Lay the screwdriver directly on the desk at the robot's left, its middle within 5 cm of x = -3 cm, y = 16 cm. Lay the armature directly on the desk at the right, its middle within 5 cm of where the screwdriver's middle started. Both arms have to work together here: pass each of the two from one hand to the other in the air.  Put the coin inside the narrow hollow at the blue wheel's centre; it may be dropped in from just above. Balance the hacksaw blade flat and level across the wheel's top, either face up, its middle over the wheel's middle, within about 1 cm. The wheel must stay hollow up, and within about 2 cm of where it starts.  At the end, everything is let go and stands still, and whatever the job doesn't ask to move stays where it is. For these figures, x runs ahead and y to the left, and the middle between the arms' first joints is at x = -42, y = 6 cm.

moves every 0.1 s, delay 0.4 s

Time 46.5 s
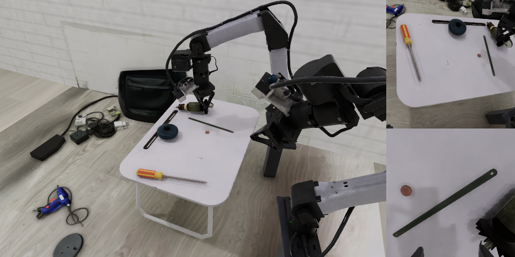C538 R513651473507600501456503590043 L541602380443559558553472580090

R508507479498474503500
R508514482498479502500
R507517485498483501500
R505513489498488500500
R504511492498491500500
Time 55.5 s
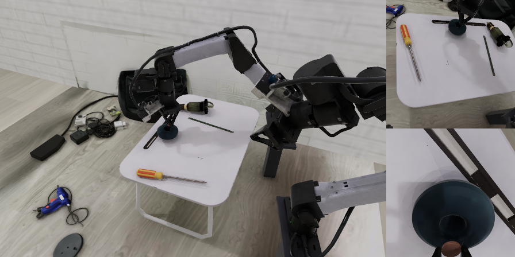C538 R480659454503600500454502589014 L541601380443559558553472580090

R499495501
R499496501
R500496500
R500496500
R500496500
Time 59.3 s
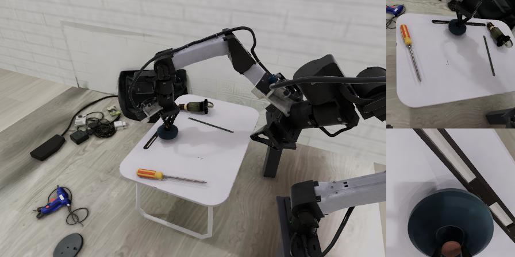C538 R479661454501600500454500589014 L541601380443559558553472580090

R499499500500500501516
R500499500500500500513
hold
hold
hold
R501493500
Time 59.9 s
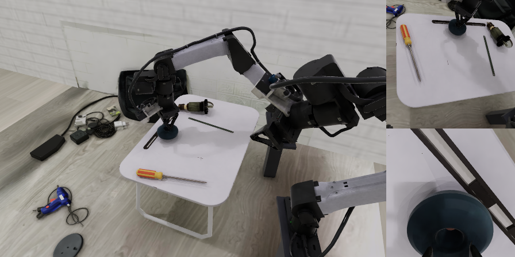C538 R479662454501600500454500589029 L541601380443559558553472580090

R501487501
R501482503500503501500
R498478504500506503500
R501475508500510504500
R503472512500514505500
R509472518500519506500
R516473522500522506500
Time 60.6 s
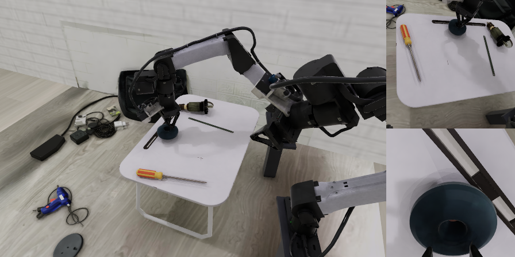C538 R481661454504600500455502589029 L541601380443559558553472580090

R520477525500525506500
R520482524500527506500
R523485522500527505500
R523487522500528504500
R525488521500528505500
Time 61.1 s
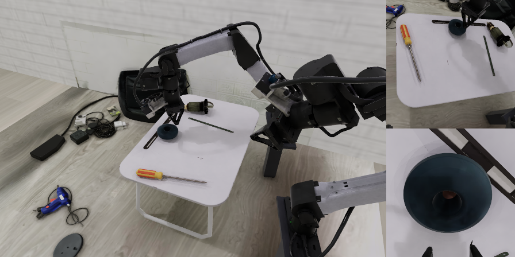C538 R486658457505600501471501596029 L541601380443559558553472580090

R525490520500528505500
R527491519500528505500
R526492517500527505500
R517491513500520505500
R514493511500518504500
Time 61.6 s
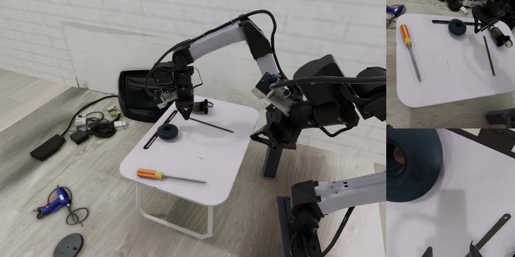C538 R497658465505600500504499600029 L541601380443559558553472580090

R512496510500516505500
R514497510500515504500
R508493508500511504500
R505493507500509505500
R504494506500508505500
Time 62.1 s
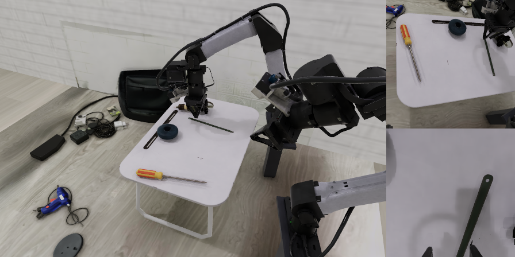C538 R506660469505600500530498595029 L541601380443559558553472580090

R506495507500508505500
R505494507500508505500
R502492506500506505500
R501493505500505505500
R500495505500505505500
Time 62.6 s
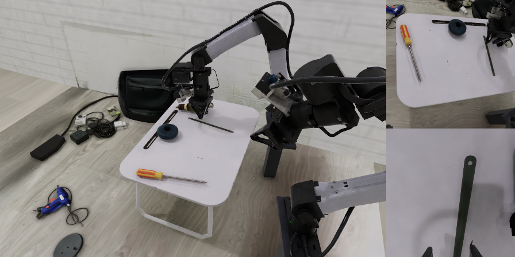C538 R511662471505600500541498591029 L541601380443559558553472580090

R501496505500504504500
R499494505500504504500
R498492504500503505500
R497491505500502505500
R498491505500502504500
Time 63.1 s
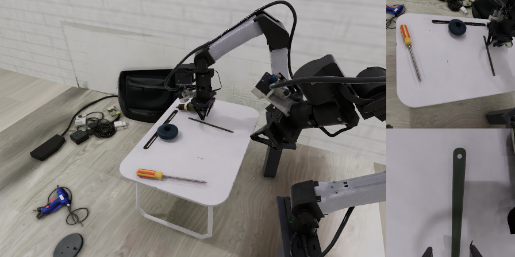C538 R513664471505600500546498589029 L541601380443559558553472580090

R497490504500502504500
R497490504500502504500
R497491503500501504500
R498495502
R499498501
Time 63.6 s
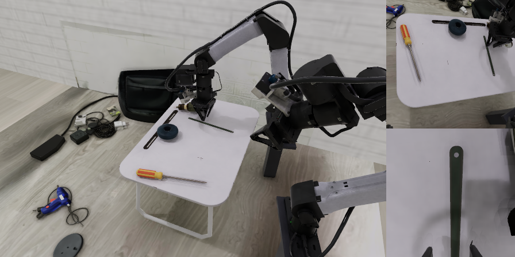C538 R513665472505600500547498588029 L541601380443559558553472580090

hold
hold
hold
R502505500
R503509500
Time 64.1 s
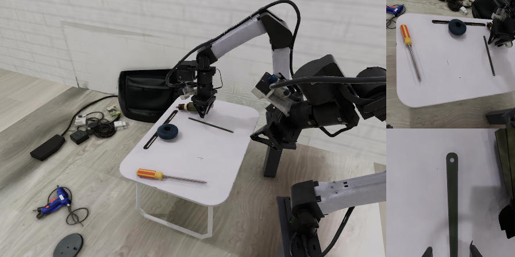C538 R513662473501600501548499587029 L541601380443559558553472580090

R505515499
R505518499500499499500
R505519499
R505519499499498498500
R505518499
R505516499499498497500
R504514499500498497500
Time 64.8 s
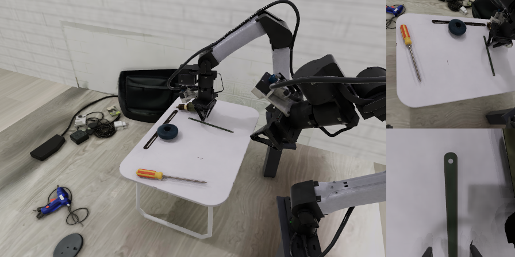C538 R513666473499600501549500587029 L541601380443559558553472580090

R504514499499498497500
R504512499499498496500
R505511498499499496500
R504510498499499496500
R504510498499499496500
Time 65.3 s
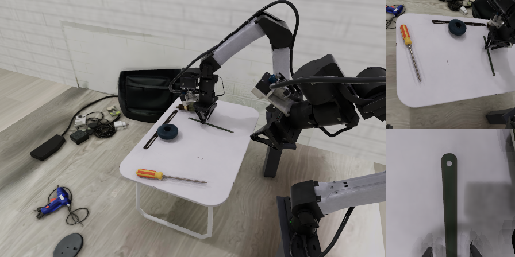C538 R513670473497600501548500588029 L541601380443559558553472580090

R504510498499499496500
R504510498499499496500
R503508499500499497500
R502504499
R502504499500499498471
R502504499500499498471
R501504499500499498491
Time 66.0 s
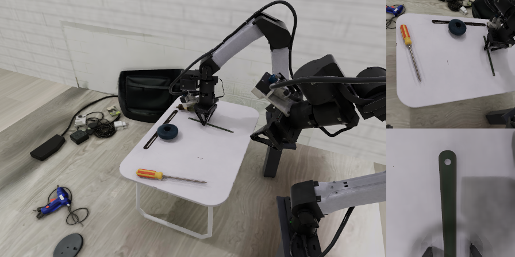C538 R514671473499600500548500588029 L541601380443559558553472580090

R501504499499499498491
R501504500500500498491
R500498499
R499492498
R491485496
R483479494
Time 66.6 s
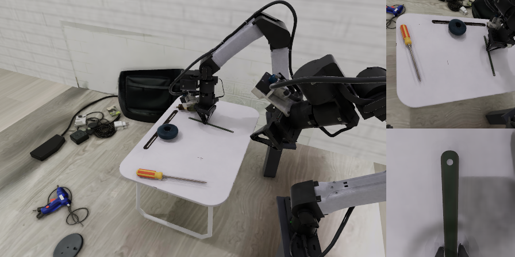C538 R514672473499600501548500588010 L541601380443559558553472580090

R468473490
R458470486500500505491
R464475488500501505491
R464478486500501504491
R462480485
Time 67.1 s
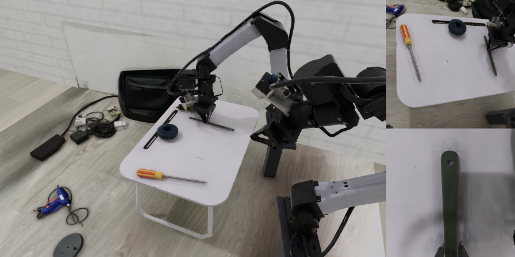C538 R514669472504600500547498588011 L541601380443559558553472580090

R455479482500501504491
R455479482500502504491
R455478482500502504491
R455479481501502504491
R458482482501502504491
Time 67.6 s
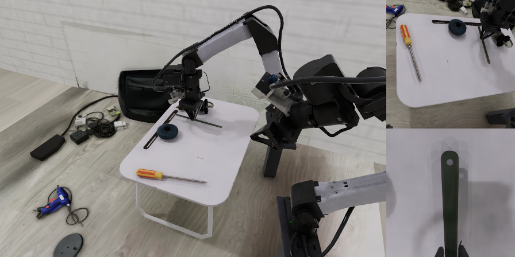C538 R500663467504600500546498589011 L541601380443559558553472580090

R463485483501502503491
R469487487500502503491
R475488490500502504491
R480489491500501504491
R482490490501501503491
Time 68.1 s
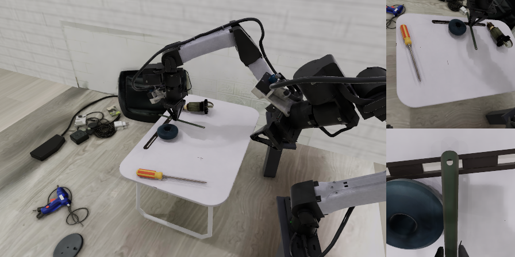C538 R484659461503600500546498589011 L541601380443559558553472580090

R484491490
R486493491
R488492492
R489493494
R491495494500501503491
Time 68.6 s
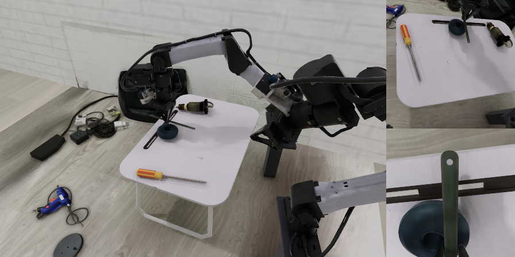C538 R475658458503600500547499588011 L541601380443559558553472580090

R493496494
R494495494
R495493494
R495491495
R496490495
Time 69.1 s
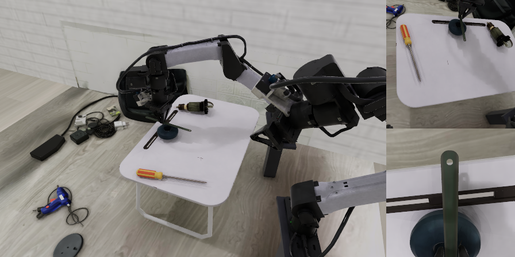C538 R473659457503600500547499588011 L541601380443559558553472580090

R495490495
R495490495500500503491
R496493496
R500496498
R500498499
R500498500
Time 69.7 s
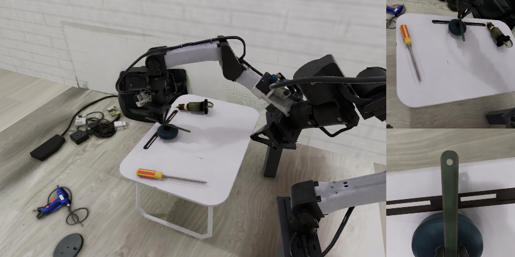C538 R472659456502600500547499588011 L541601380443559558553472580090

R499498500
hold
hold
hold
hold
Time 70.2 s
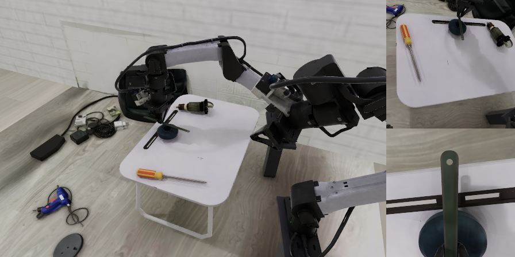C538 R471658456501600500547500588011 L541601380443559558553472580090

R502503500
R502506500
R505509500
R505510500
R506506499
R505503499
R504500499
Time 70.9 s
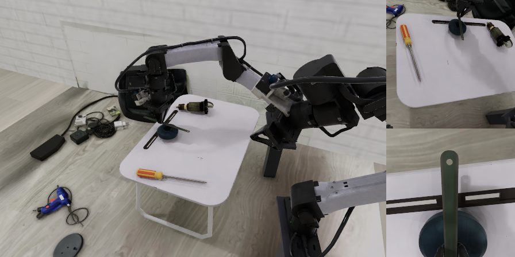C538 R471659456501600500547500588011 L541601380443559558553472580090

R503498500
R503499500
R503499500
R503499500
R503499500
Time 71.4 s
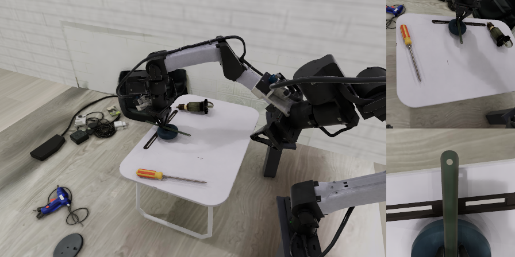C538 R472663455502600500547499588011 L541601380443559558553472580090

R503499500
R503499500
R503499500
R503499500
R503499500
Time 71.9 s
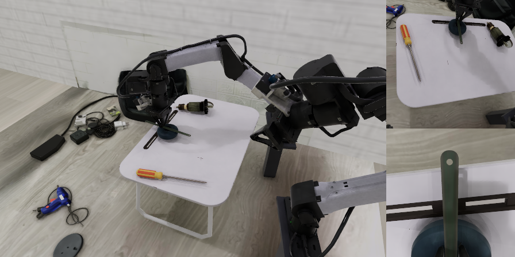C538 R472663455501600500547499588011 L541601380443559558553472580090

R503499500
R502499500
hold
hold
R500499500501500500518
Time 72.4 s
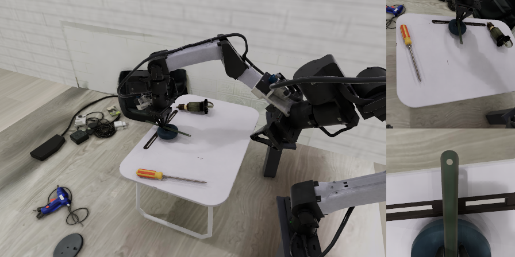C538 R472663455501600500547500588011 L541601380443559558553472580090

R500499499500500500518
R499499499500500500513
hold
R498498501
R497498501
R497492501
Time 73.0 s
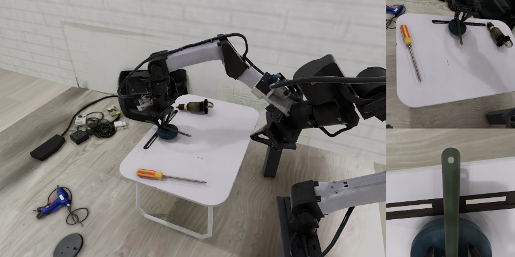C538 R473663455501600500547499588027 L541601380443559558553472580090

R498485500
R497476499501498505500
R497471497501496508500
R503460495502493511509
R509450495504490513509
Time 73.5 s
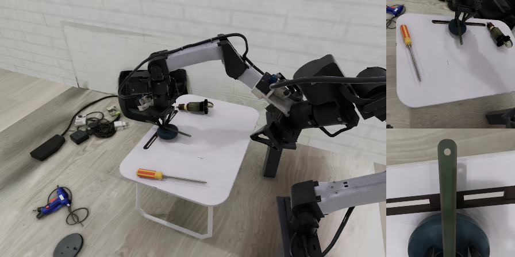C538 R474662455503600500547498588027 L541601380443559558553472580090

R514448495505487516513
R519451495507484518509
R526458497508483517512
R529463499509483517509
R527471501509485515510
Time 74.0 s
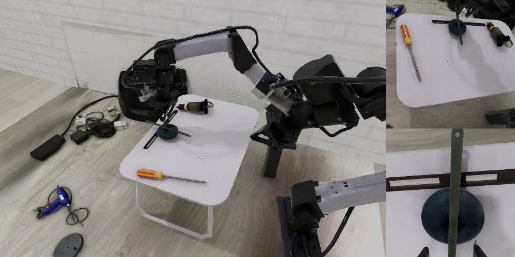C538 R476650453494600501542502591037 L541601380443559558553472580090

R525477502509487513506
R518486503508491509506
R512493504507493505500
R507497504506495504500
R505499504505496504500
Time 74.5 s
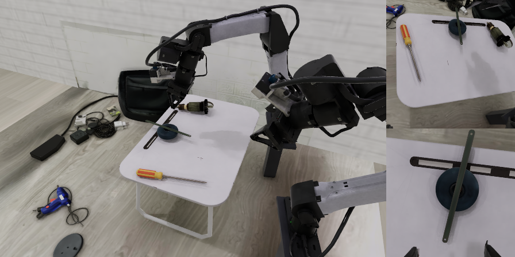C538 R487633450469595503523505597055 L541601380443559558553472580090

R503498503504497503500
R500497503503498502500
R499498503503499502500
R499499503503499502500
R499499503503499502500
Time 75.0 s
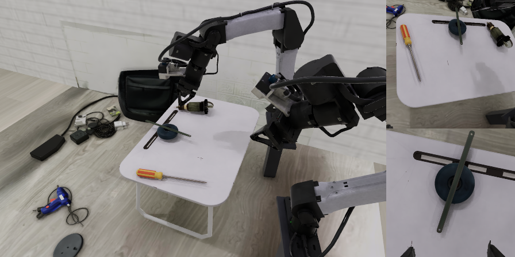C538 R492630449463593504516502599060 L541601380443559558553472580090

R499499503
R499499502
hold
hold
hold
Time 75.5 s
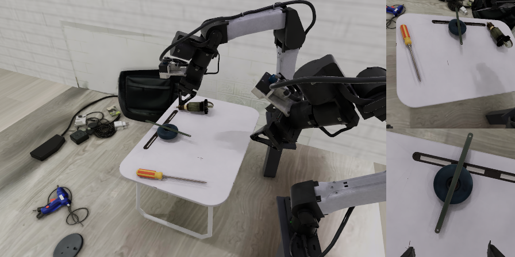C538 R492630450461592506515500599060 L541601380443559558553472580090

hold
hold
hold
hold
hold
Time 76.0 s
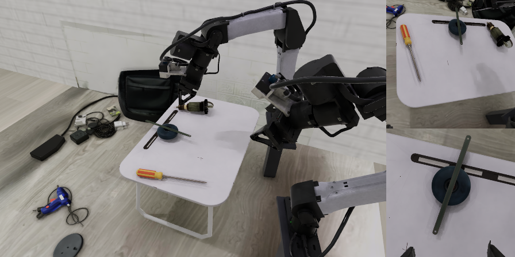C538 R492630450461592507515499599060 L541601380443559558553472580090

hold
hold
hold
hold
hold
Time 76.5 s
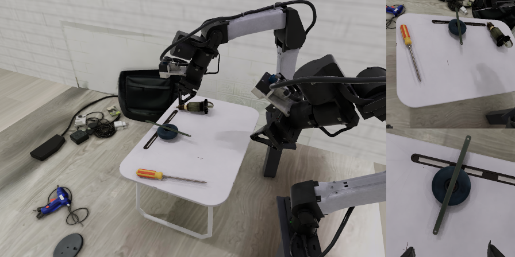C538 R492630450461592507515499599060 L541601380443559558553472580090

hold
hold
hold
hold
hold
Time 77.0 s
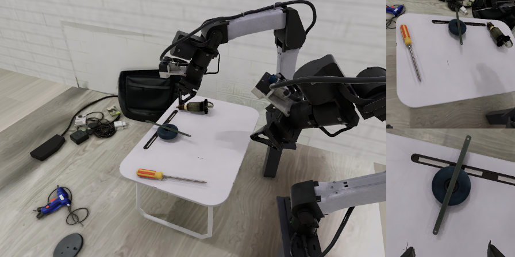C538 R492630450461592507515499599060 L541601380443559558553472580090

done
